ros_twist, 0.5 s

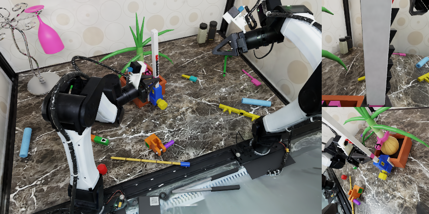R 265 -220 281, 40 80 -45, 60 -60 -54, 94. L 327 -11 159, 30 -95 1, -95 -30 1, 16. Camera -237 166 730, 59 -21 -78, -34 -94 0

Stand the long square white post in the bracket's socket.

right_twist: {linear: {x: 0.000, y: 0.000, z: 0.000}, angular: {x: 0.00, y: 0.00, z: 0.00}}
right_gripper: {position: 0.095}
left_twist: {linear: {x: -0.001, y: 0.000, z: -0.023}, angular: {x: 0.00, y: 0.00, z: 0.00}}
left_gripper: {position: 0.000}
